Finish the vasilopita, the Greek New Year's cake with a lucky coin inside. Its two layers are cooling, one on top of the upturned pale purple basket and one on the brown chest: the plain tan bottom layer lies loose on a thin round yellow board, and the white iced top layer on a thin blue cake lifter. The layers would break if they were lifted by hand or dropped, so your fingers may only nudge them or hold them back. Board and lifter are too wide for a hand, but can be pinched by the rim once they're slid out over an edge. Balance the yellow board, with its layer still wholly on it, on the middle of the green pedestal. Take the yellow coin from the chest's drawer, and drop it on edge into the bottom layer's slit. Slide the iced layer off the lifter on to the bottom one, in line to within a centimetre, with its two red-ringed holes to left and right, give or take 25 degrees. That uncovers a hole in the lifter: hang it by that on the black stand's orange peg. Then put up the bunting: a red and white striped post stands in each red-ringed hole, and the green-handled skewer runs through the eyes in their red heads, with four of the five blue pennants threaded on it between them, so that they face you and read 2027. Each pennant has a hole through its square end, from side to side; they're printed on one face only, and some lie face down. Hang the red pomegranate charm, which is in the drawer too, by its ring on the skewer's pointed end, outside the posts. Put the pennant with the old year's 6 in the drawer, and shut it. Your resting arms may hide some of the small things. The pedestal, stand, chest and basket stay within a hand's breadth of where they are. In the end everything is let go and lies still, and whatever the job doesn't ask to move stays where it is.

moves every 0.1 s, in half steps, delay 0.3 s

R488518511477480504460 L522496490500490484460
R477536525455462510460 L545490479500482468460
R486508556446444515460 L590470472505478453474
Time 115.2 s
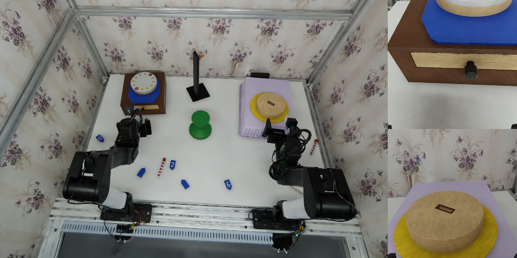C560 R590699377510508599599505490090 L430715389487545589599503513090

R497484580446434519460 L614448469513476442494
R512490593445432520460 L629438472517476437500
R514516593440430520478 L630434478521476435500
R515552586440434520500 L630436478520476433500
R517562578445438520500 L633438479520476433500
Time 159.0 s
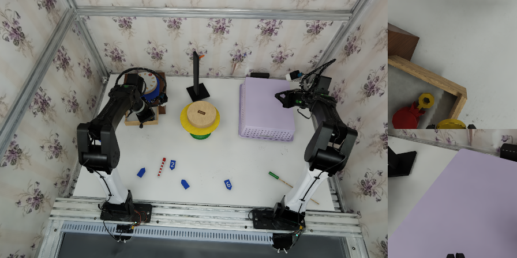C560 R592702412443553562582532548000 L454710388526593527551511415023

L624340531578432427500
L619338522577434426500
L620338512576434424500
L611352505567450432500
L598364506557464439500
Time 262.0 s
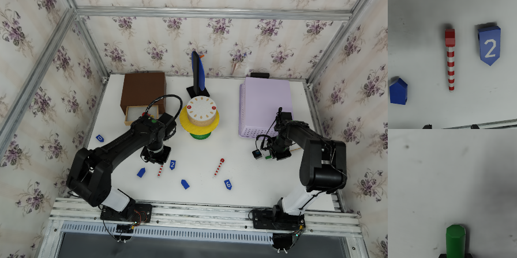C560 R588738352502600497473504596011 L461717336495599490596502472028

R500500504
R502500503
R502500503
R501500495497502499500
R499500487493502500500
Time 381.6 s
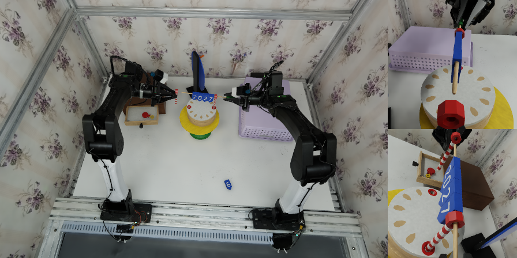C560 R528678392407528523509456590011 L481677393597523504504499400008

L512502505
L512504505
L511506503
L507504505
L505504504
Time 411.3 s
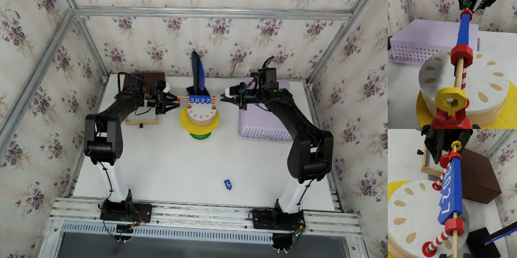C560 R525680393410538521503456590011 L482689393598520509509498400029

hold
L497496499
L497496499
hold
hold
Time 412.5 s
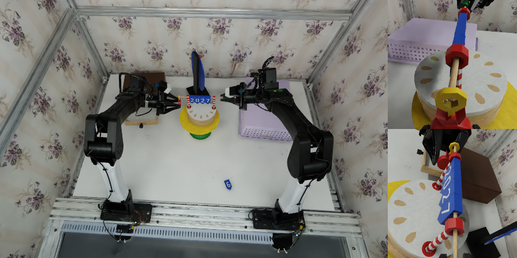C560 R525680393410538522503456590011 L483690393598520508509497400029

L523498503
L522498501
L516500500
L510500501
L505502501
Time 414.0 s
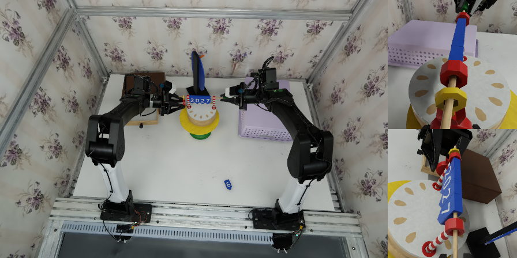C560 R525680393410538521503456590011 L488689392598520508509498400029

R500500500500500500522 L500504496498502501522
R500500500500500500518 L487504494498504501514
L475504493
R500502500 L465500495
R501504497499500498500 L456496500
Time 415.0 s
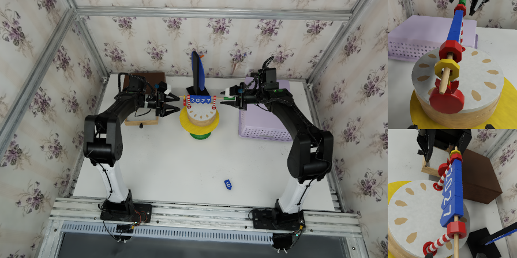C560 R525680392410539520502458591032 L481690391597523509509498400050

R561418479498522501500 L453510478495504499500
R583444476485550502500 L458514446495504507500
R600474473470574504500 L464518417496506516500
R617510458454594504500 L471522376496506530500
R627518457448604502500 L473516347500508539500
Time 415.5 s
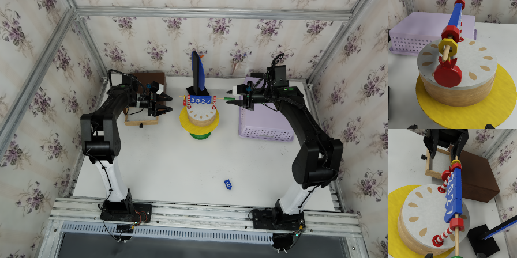C560 R531671387411538524506459591032 L474689391597525508508500400050

R634524453448608502500 L491518344511516551500
R639528448447610500500 L511530353518522559500
R639536441445612501500 L552552382526538566500
R640542434443612501500 L587568402531550570500
R641544428443612501500 L603574427536558571500
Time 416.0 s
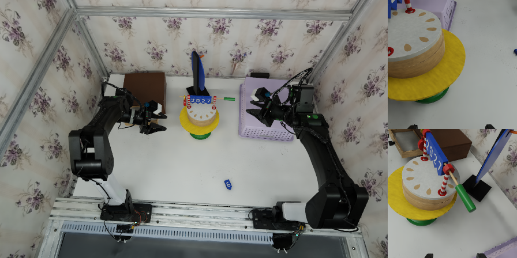C560 R555671373435549558559483579032 L471693364588547504502506400050

R643544423444612500500 L606578439538558570500
R641540419444612500500 L600576445539558572500
R637530417449610499500 L600572454541558571500
R630514425457602497500 L599570459542560573500
R621502430463594496500 L594568455541562576500
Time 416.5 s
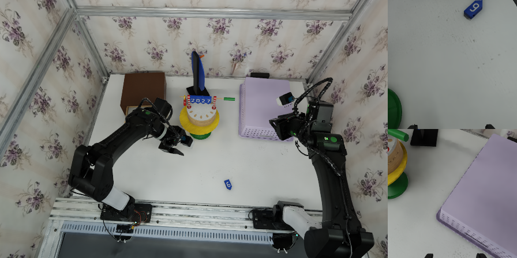C560 R576676360472566569593501537032 L492704342562577486456519412050

R593496449475570496500 L593564454540562574500
R569496467482550497500 L592560452538564570500
R543498482488530495500 L574552460530552557500
R528494493494518494500 L555542471522540543500
R521492497499512494500 L516526488511520528500
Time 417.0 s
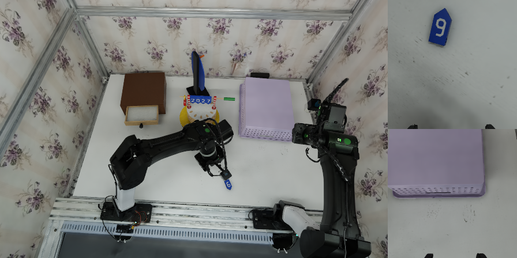C560 R596678348506582557598505483032 L524717327517598492413512452050

R520490498501510495500 L496514505504508519500
R518490499501508495500 L482510508499502514500
R518490499501508495500 L482512505498502513500
R518490499501508495500 L482516505498500513500
R518490499500508496500 L482518505498500513500
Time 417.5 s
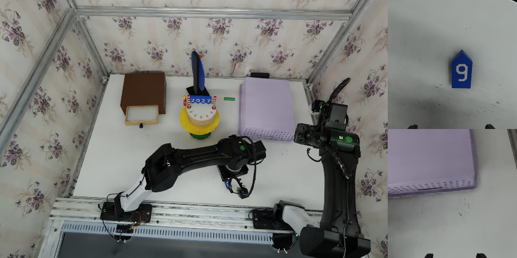C560 R597678348508583555598504479032 L534721322506600500405506468050

R513492499500506496500 L482518505497500511500
R507496500 L484518504497500511500
L486514503497500511500
L490508503500500507500
L494500501
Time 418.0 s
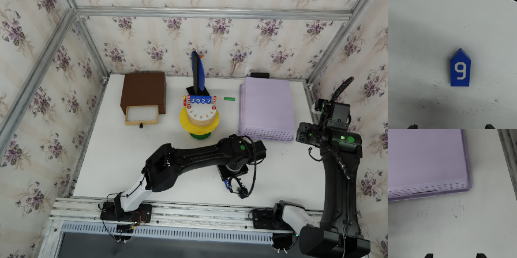C560 R599677347512582555597502476032 L534721322504600500405504468050

L496496500
hold
hold
hold
L512522489501500495494
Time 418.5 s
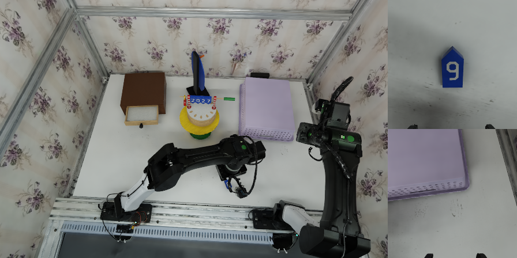C560 R599677347513583554597502475032 L532723323500600500405500468050

L526544476501500490494
L524560470502500492493
L526558469502500492500
L521552476500498493500
L512552484500498496500
L506542490499498498500
L504530491498498501500
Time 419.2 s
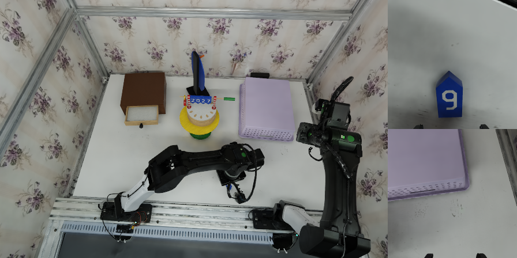C560 R599677347513583554597502475032 L533731319500600500405500470042

L505520493
L505516493
L505514493
L505514493
L505514493
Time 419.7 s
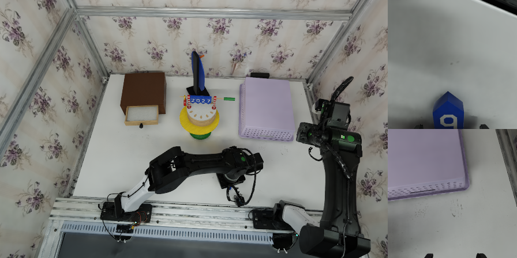C560 R599677347513583554597502475032 L533735318501600500405501470042

L504512495
L504508495
L502504496
L501502495
hold
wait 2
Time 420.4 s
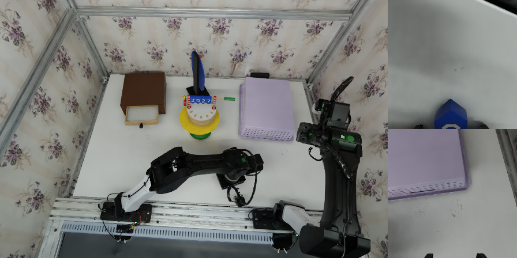C560 R599677347513583554597502475032 L533737318501600500405500469042

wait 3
L499500498500500500494
L499500498500500500494
L497500499498500501488
L495498499499500503488
L495498499499500503488
L493498500499500503488
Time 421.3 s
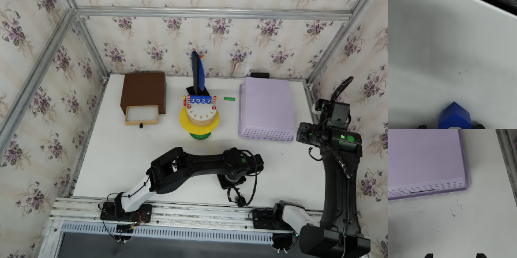C560 R599677347513583554597502475032 L534737318502600500405502469034

L496498500499500503488
L496498500499500503489
L496498500501500502494
L497498499501500502494
L498500501500500500494
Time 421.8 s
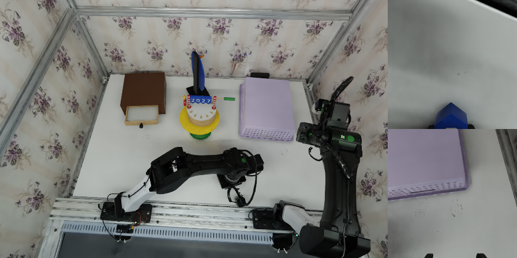C560 R599677347513583554597502475032 L534737317501600500405501469021

L498498501500500500504
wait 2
L488472507499500503500
L478446510498500508500
L469424513499494503500
L471410521501490495500
L439398526504478491500
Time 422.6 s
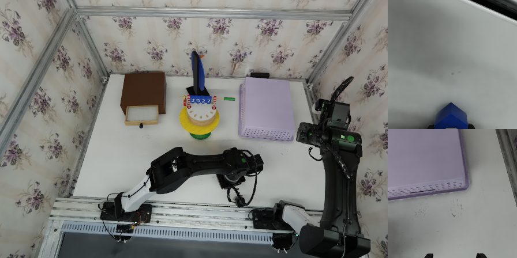C560 R599677347513583554597502475032 L531736317497600498405496469021

L407390526505470488500
L379394530504464491500
L372400539504460491500
L374414549505458493500
L370426554503458494500
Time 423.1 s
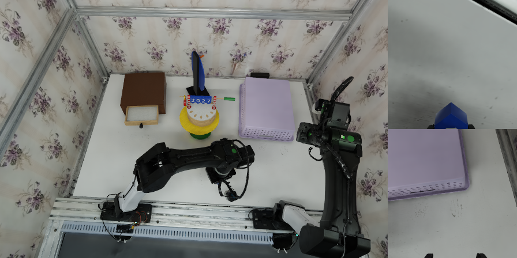C560 R599677347513583554597502475032 L515721320495600498410494457021

L370434558503460494500
L370438563503460494500
L375446572503460494500
L378452577504462495500
L381462586506462494500
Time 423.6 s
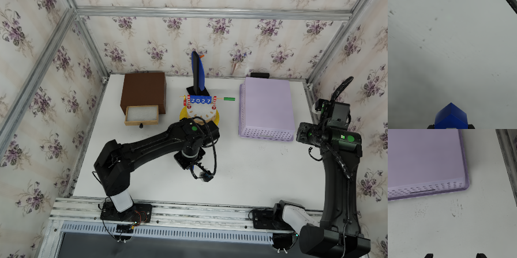C560 R599677347513583554597502475032 L490708330497600497425496434021

L383466593508464493500
L388470606510462494500
L394470616512462493500
L399486625511460496500
L401500628508460498500
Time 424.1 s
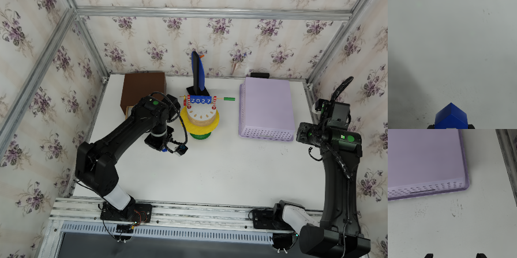C560 R599677347513583554597502475032 L463701346498600495452495413022

L405510633506458499500
L410514637507458500500
L420522638509460499500
L428530636508462502500
L448532615510470501500
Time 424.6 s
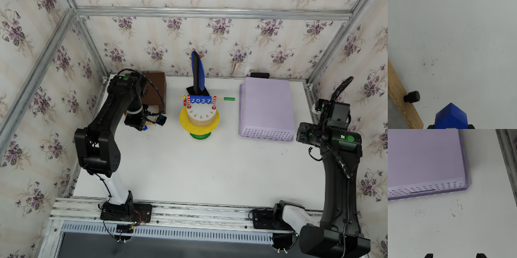C560 R599677347513583554597502475032 L439701373501600496485496401022

L464530599513478502500
L478538570513488502500
L486542564517492502500
L487552549515496503500
L487562542513496502500
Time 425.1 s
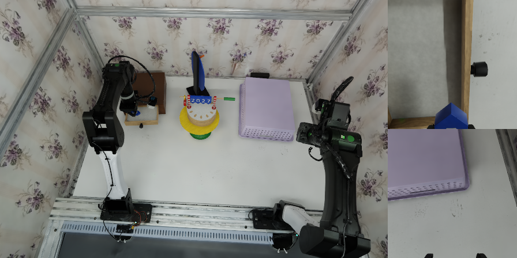C560 R599677347513583554597502475032 L430710393502600497503497400022

L488562532510498501500
L489556529508498502500
L489534525508498502500
L491518524508498502500
L490508522508498502500
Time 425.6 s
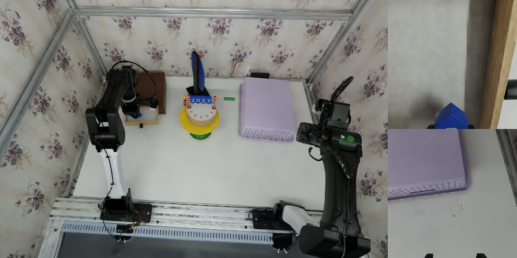C560 R599677347513583554597502475032 L430719394502600497504497400022

L491506521508498502500
L491506521508498502500
L490506519508498502500
L490506519508498502500
L491506517506498503500
L491504512
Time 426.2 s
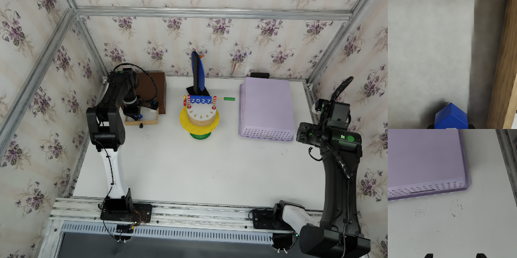C560 R599677347513583554597502475032 L430722395502600497504497400022

L495504507
L498502504
hold
hold
hold
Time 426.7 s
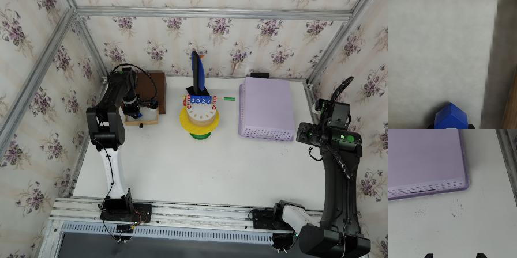C560 R599677347513583554597502475032 L429723397500600500505500400022

L500498493497500499518
L501498486495500499518
L504470486495498499512
L505442488495496496500
L509424508510482490500
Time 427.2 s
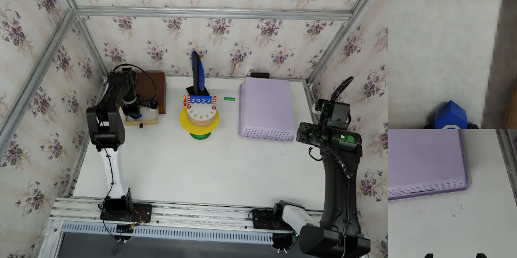C560 R599677347513583554597502475032 L428723397500600500505500400033

L516422523525468483500
L521434513536442470500
L525424511551422460500
L523418503561410454500
L522414510569404451500
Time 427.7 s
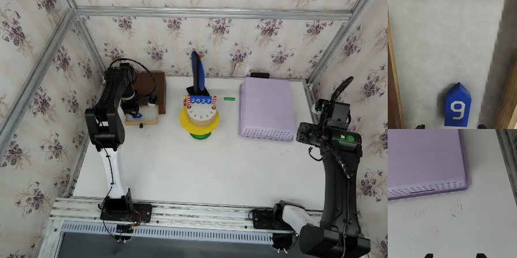C560 R599677347513583554597502475032 L429717399503600503515503401039

L520426511571402450500
L520436514570400449500
L514444513570400449500
L511444515572398449500
L510450510573402451500
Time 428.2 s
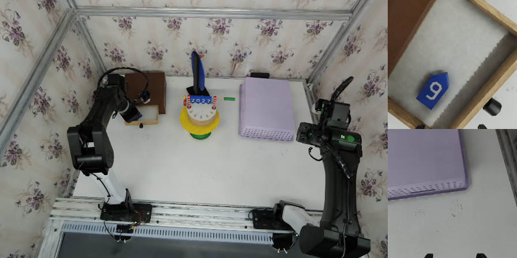C560 R599677347513583554597502475032 L431711390513593533567517428039

L510456506575402455500
L510466506568418461500
L508470507560432468500
L506480522548456479500
L505494529539474487500
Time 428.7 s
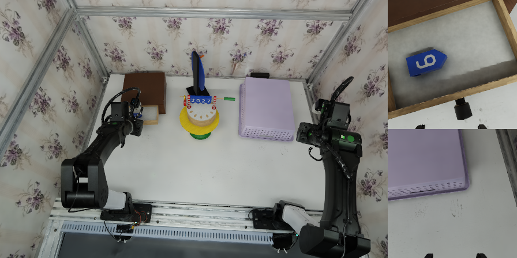C560 R599677347513583554597502475032 L434714381504578563598509483039

L503500533529488495500
L504510530520496498500
L504502530516498500500
L503492533516500500500
L502482543516500500500
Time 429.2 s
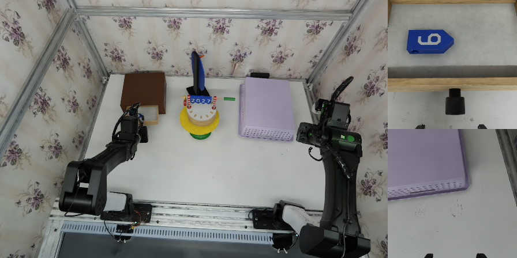C560 R599677347513583554597502475032 L435723380495570572600501506039

L501478550514500501500
L504470563516502500500
L503458577519502501500
L501456582519502501500
L501458582519502501500
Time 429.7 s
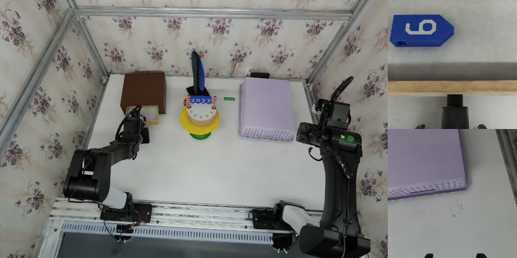C560 R599677347513583554597502475032 L435728382495571570600501506039

L502462580516502500500
L499460579516504500500
L500458581517504502500
L499458579517504502500
L501458578517502502500
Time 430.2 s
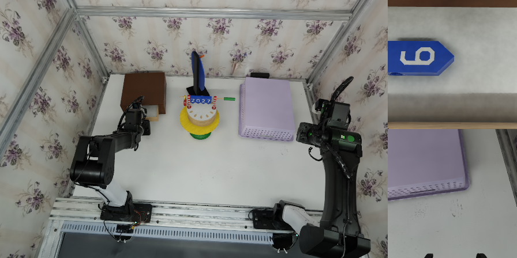C560 R599677347513583554597502475032 L435728393495571570600501507039

L500458576517502502500
L500458569517502502500
L500458564517504502500
L501458550517504502500
L501458538517504502500
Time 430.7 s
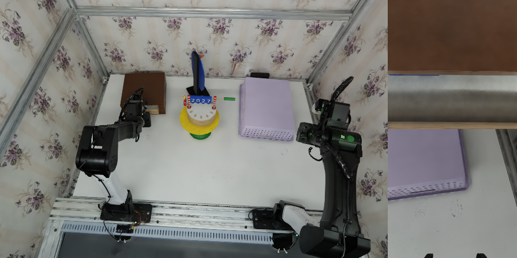C560 R599677347513583554597502475032 L434728403495571570600501507039

L502458531517504502500
L501458530517504502500
L501458530517502502500
L501458530517502502500
L503458529516502500500
L502462527516502500500
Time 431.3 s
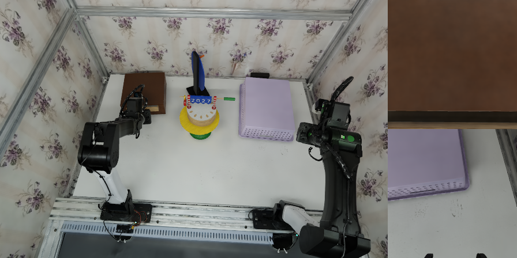C560 R599677347513583554597502475032 L434728407495571571600501507039

L502468520513502499500
L501478513509500499500
L501484506506500499500
L501484506
L501484506
